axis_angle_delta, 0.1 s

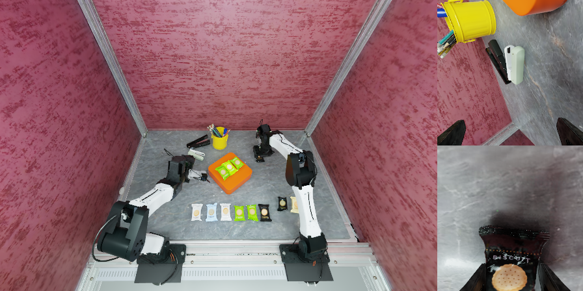R 524 -193 14, 23 3 -97, 13 -99 0, 50. L 383 215 127, 82 -15 -55, -50 27 -82, 91. Camera -131 74 893, 64 -1 -77, -1 -100 1

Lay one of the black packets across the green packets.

right position: -0.1 0.0 0.3; rotation: 0.32 -0.91 0.25 0.1; gripper: 3.9
left position: 0.0 0.0 0.0; rotation: 0.64 0.33 -0.69 0.1; gripper: 9.2
